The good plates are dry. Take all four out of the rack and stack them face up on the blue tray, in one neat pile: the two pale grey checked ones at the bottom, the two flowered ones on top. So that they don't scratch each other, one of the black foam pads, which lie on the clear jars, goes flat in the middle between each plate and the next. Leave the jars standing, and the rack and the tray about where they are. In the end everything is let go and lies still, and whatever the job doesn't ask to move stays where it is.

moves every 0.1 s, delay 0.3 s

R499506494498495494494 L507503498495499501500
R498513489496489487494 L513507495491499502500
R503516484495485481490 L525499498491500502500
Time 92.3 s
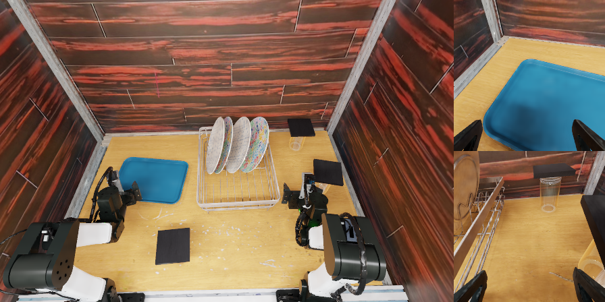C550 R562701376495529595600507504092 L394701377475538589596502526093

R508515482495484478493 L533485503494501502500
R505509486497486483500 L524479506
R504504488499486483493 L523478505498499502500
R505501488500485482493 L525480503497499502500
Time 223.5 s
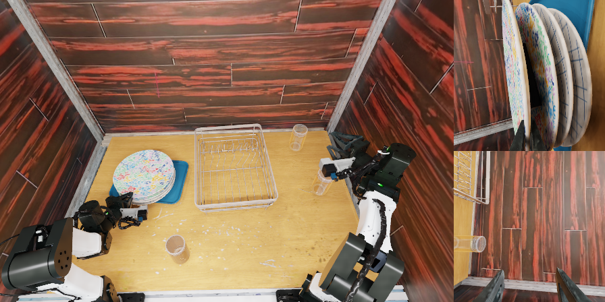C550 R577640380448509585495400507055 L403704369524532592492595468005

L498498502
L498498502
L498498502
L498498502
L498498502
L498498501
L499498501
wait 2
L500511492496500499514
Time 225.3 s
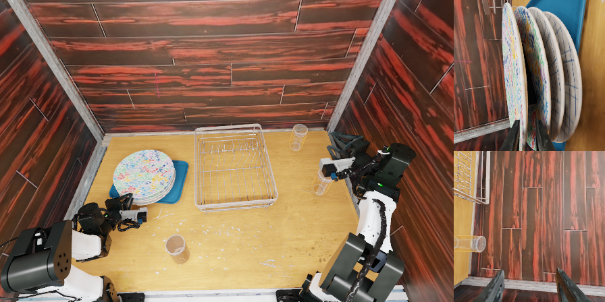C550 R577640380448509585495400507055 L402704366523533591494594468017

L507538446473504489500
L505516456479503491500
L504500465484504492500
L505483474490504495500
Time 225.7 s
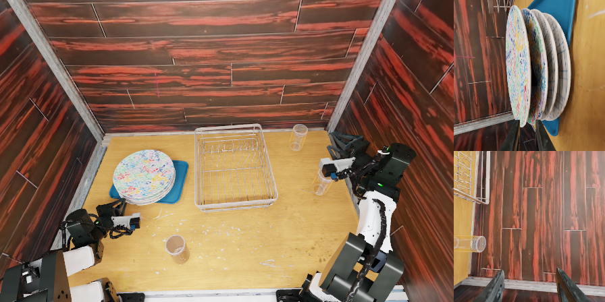C550 R577640380448509585495400507055 L399700358523535591495594466017

L505477478492503497500
L508485480493503497500
L506492483493503498500
L505514487489502496500
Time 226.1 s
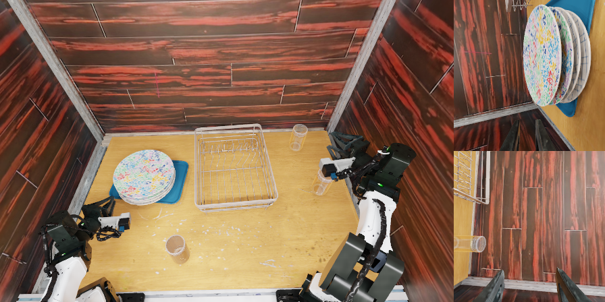C550 R577640380448509585495400507055 L396683353521529593492596472017

L505528491486502494500
L505538493484502493500
L504538494485502493500
L503536494486502493500
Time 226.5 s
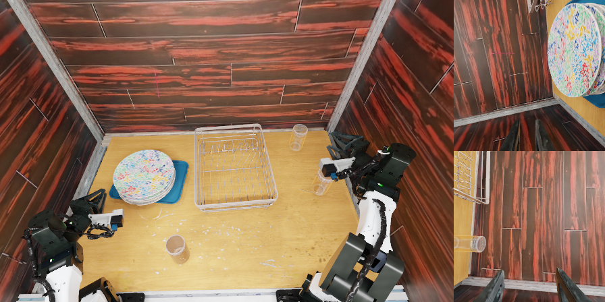C550 R577640380448509585495400507055 L397668350521520596486597483017

L503535494486501493500
L503533494487501494500
L504528494489501495500
L503522495491501496500
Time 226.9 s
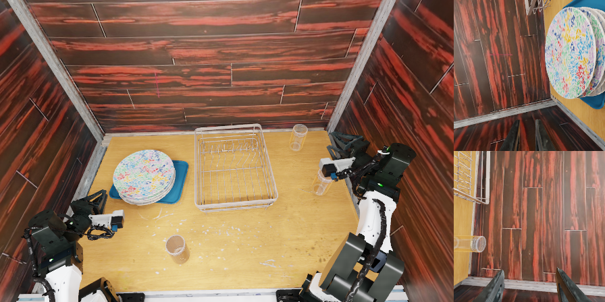C550 R577640380448509585495400507055 L397670349522522595487597480017

L502516496494500497500
L501509498497500498500
L501504499
hold
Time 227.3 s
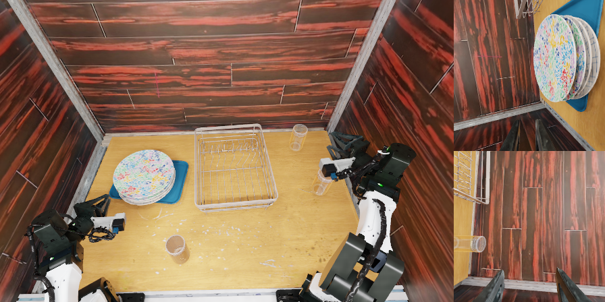C550 R577640380448509585495400507055 L398676348524530593490595472017

L500497500
L500497500
L500498500
hold
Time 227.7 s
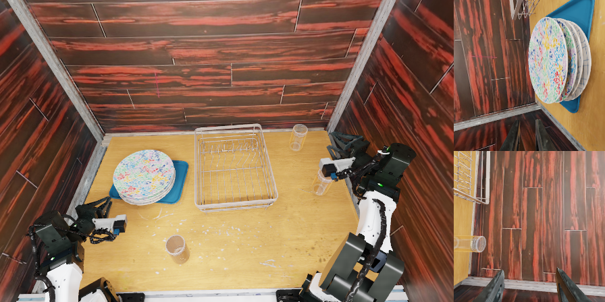C550 R577640380448509585495400507055 L398678348524532592492595469017

hold
hold
hold
hold
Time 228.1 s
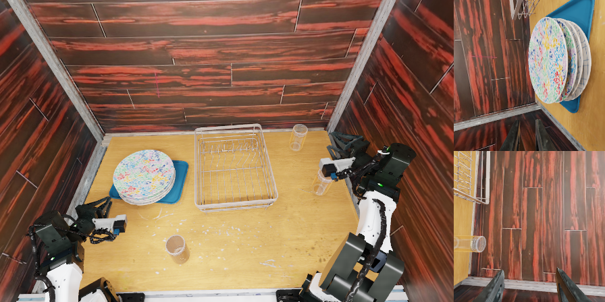C550 R577640380448509585495400507055 L398678348524532592492595469017

hold
hold
hold
hold
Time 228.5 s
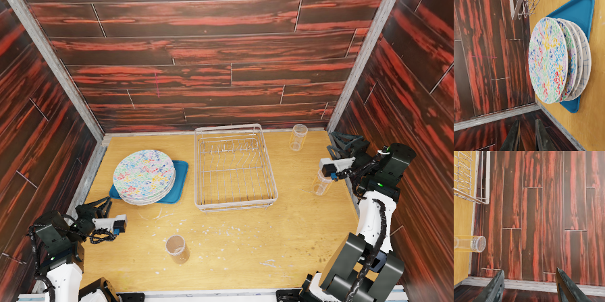C550 R577640380448509585495400507055 L398678348524532592492595469017

hold
hold
hold
hold
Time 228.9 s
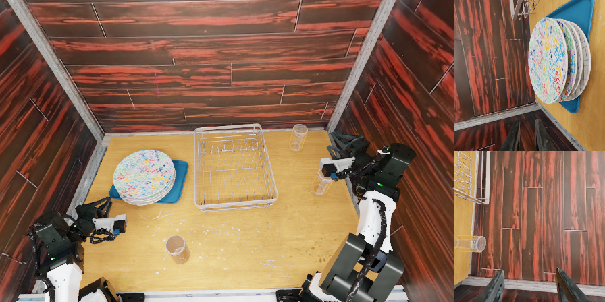C550 R577640380448509585495400507055 L398678348524532592492595469017

done
